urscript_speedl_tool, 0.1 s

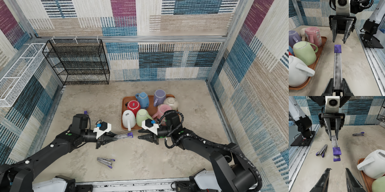R -31 724 345, -96 28 2, 2 1 100, 29. L -158 733 334, 93 36 10, 13 -4 -99, 16. Camera 883, -1 77 64, 100 2 0

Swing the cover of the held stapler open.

speedl(in_tool([0.000, 0.000, 0.000, 0.01, 0.02, -0.03]), a=5) # right
rq_move(176) # right
speedl(in_tool([-0.001, -0.001, -0.004, 0.00, 0.00, 0.00]), a=5) # left
rq_move(255) # left
